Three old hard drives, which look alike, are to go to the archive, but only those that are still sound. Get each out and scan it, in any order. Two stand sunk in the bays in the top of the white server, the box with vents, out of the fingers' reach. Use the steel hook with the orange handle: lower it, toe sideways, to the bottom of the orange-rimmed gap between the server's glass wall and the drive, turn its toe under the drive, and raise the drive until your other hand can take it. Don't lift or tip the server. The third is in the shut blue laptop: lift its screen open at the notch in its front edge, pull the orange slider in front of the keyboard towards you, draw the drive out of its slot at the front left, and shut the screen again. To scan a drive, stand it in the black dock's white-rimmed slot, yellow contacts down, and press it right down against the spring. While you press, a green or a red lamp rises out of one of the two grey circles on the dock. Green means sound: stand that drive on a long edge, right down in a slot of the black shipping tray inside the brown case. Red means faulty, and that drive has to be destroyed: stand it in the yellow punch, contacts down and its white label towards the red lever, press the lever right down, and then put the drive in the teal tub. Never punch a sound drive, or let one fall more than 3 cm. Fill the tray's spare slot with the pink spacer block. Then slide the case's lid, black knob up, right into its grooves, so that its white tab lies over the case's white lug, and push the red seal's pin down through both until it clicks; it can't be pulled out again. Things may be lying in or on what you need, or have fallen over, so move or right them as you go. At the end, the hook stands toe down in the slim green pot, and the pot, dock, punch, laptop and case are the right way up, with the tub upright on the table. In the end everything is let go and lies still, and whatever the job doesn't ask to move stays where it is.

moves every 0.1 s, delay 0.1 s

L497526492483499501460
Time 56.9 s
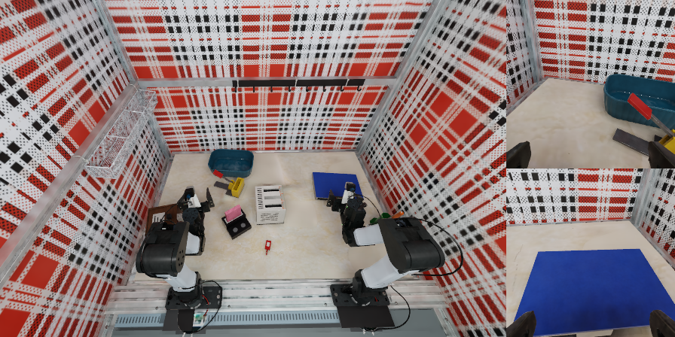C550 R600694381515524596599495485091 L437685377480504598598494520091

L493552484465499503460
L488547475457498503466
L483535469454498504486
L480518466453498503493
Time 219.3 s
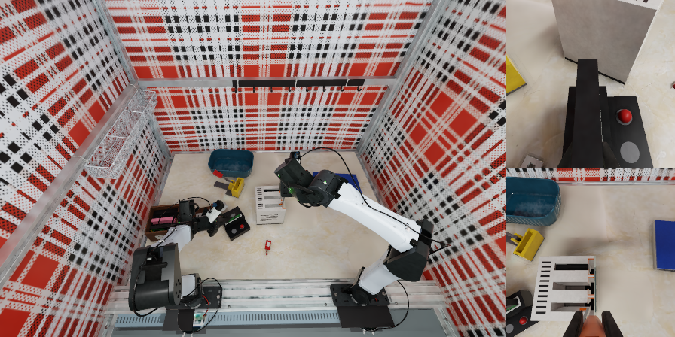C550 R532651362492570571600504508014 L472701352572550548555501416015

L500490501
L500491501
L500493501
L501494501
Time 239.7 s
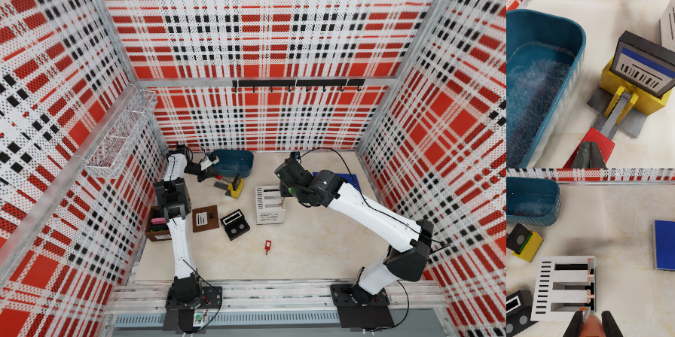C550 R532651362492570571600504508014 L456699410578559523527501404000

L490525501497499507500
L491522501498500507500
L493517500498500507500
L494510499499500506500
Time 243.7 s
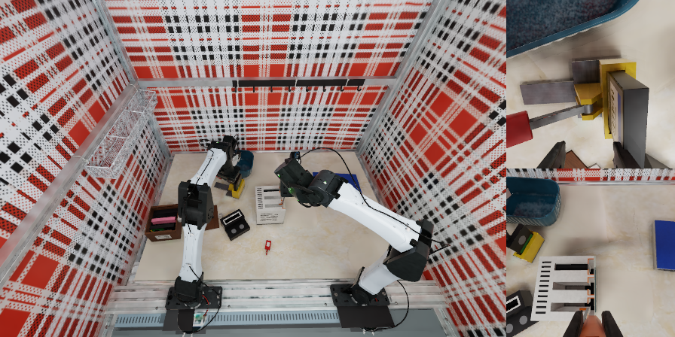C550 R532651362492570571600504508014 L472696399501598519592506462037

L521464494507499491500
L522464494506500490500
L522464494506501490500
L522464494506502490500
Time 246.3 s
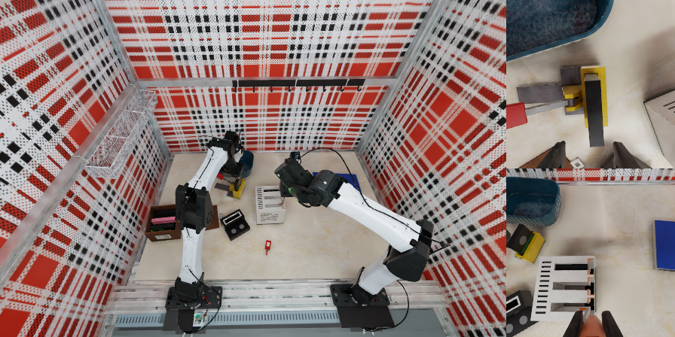C550 R532651362492570571600504508014 L478686397509596525593500464037

hold
L501502501
hold
hold
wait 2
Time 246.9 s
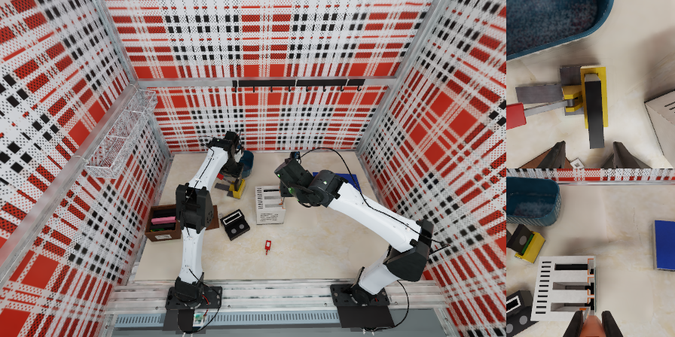C550 R532651362492570571600504508014 L478687397509597524593500464037

hold
L505508506503496499500
L510517512505493499500
L509524512504493499500
L509521511504495499500
L507516510503497499500
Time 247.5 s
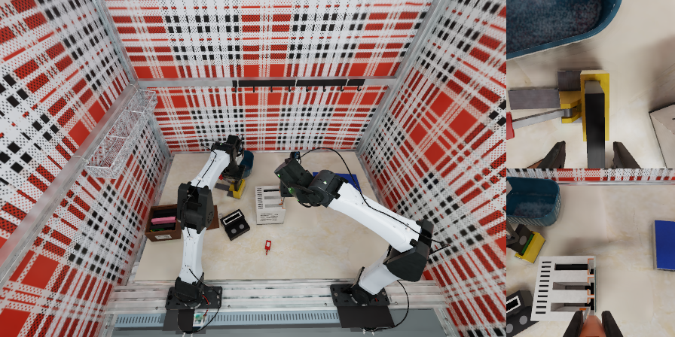C550 R532651362492570571600504508014 L479693399508596526595501468037

L504515507
L503513505501498500500
L502511502
L502506502
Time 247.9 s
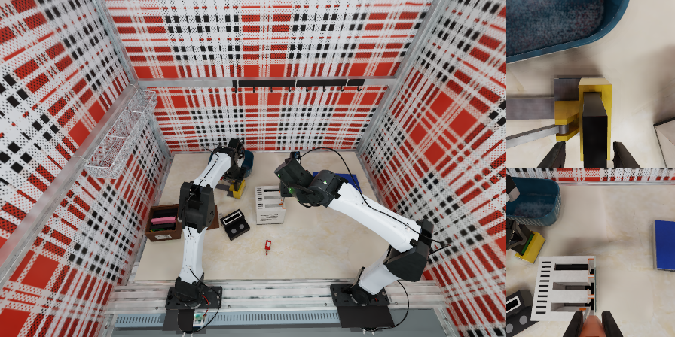C550 R532651362492570571600504508014 L480698400507596527595501470037

L503503501
L503500501
L502500500
L502501500
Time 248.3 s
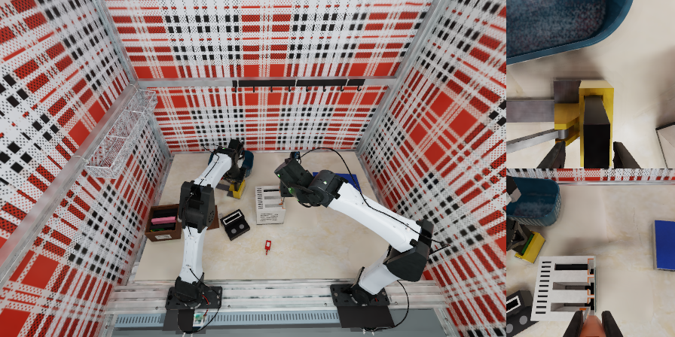C550 R532651362492570571600504508014 L480699401507596527596501471037

L502501500
L502501500500500500464
L501501499499500500464
L500501499499500500485
L499501500499500500486
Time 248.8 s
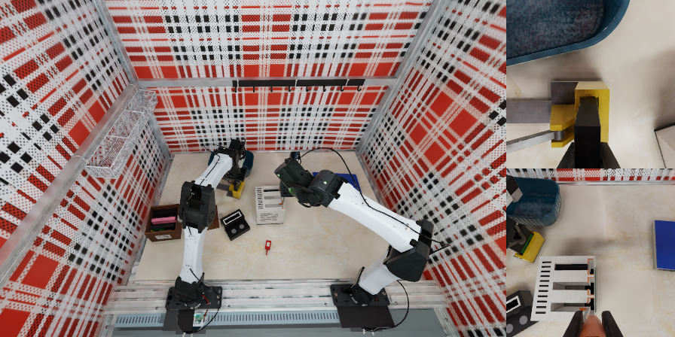C550 R532651362492570571600504508014 L481699401507596528596502470015

L499501499499500500486
L499501499499500500486
L499499498
L499497496498500500490
L499495496
L499492496
L499490496
L499488497
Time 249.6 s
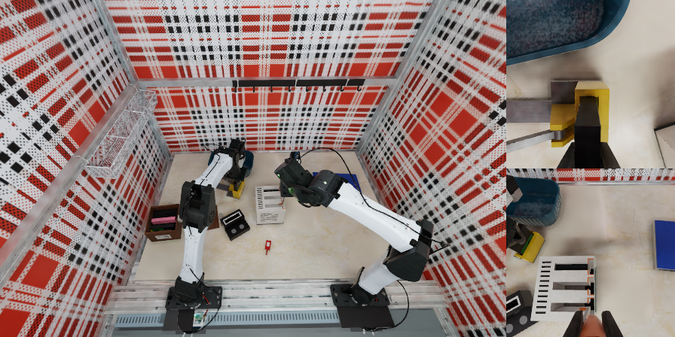C550 R532651362492570571600504508014 L481699401507596527596502470015

L499488497
L499489497
L499489497
L499490497
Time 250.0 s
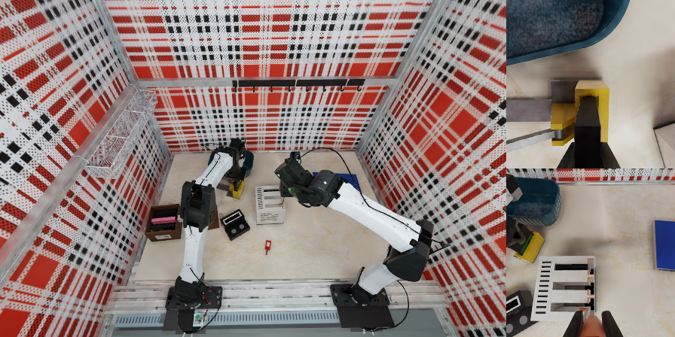C550 R532651362492570571600504508014 L481698401506596526596502470015

L500490497
L500490497
L500491497
L500493497
L500495498
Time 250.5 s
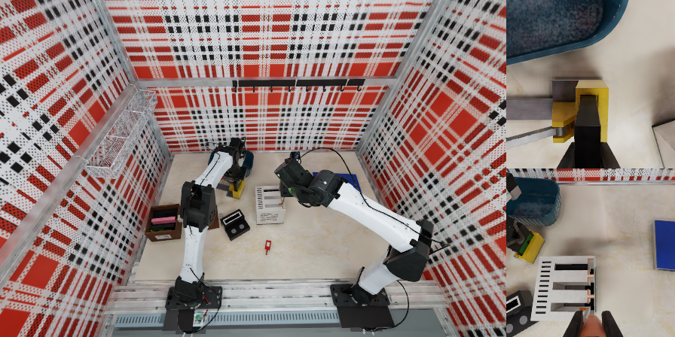C550 R532651362492570571600504508014 L481697401506596526596502470015

L500495499
L500494499
L500495500
L500495500
L500495499
L500495500
L500495500
L500495500
L500495500
L501496500
L501497501
hold
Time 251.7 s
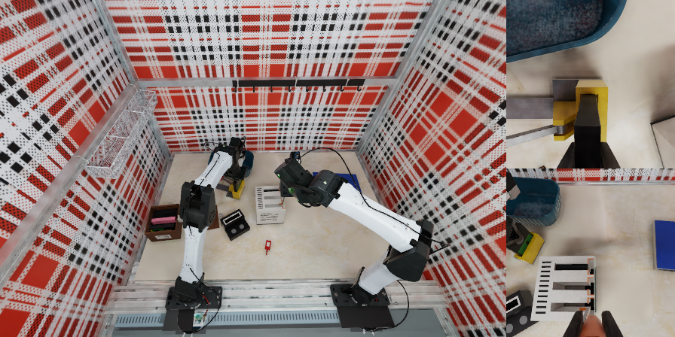C550 R532651362492570571600504508014 L480696400506596525595501470015

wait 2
L500499499
L499497497
L499495496
L498494495499501499490
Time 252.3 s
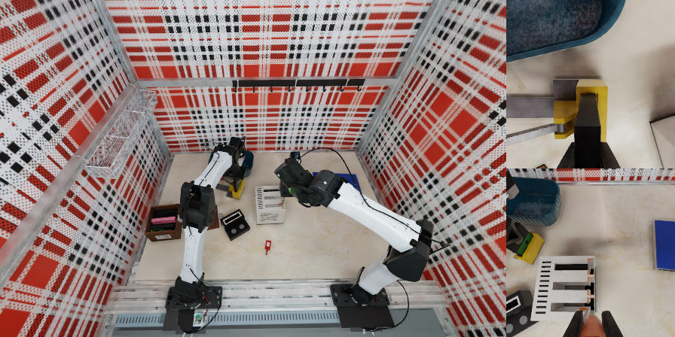C550 R532651362492570571600504508014 L480696400507596526595501470015

L498494495
L499494496
L500492497
L500490498
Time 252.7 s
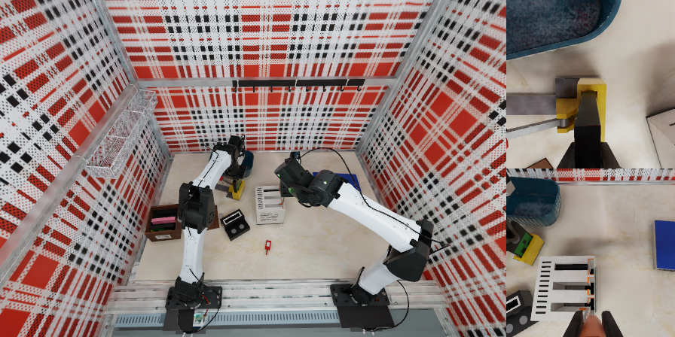C550 R532651362492570571600504508014 L480692399507596526595501470015

L499492497
L499493497498500500490
L499493497
L499490497
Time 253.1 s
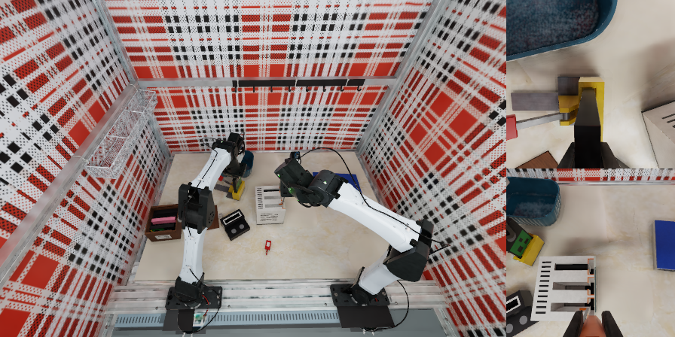C550 R532651362492570571600504508014 L480688398507596526595501470015

L500490501
L502489506501500500490
L502497508
L502512506
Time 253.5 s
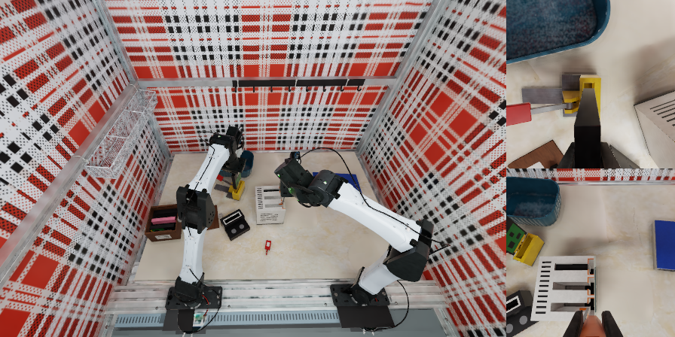C550 R532651362492570571600504508014 L480679398508595529595501470015

L501521504496500501490
L501521506497500501490
L502520507
L502520508
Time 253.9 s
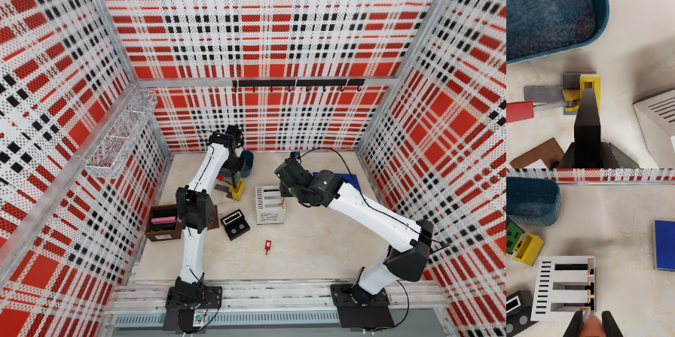C550 R532651362492570571600504508014 L480678397508596528595501470015

L502519507
L502514507
L501506505
L501501503
